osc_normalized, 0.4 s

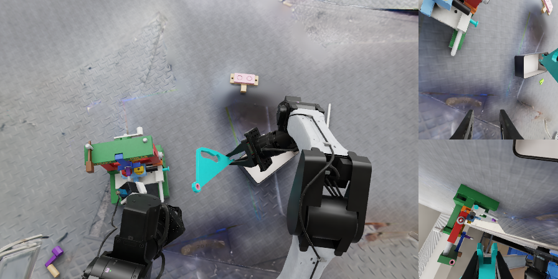R 363 -186 151, 12 77 -62, -92 -15 -37, 19. L 259 -4 204, 38 -36 -85, 22 -86 46, 32. Camera 165 -64 875, 34 -10 -93, -29 -96 0

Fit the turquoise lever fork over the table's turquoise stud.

[0.015, -0.012, 0.011, 0.107, 0.160, -0.133, 1.00, 0.042, -0.152, 0.065, 0.028, -0.408, 0.088, 0.31]
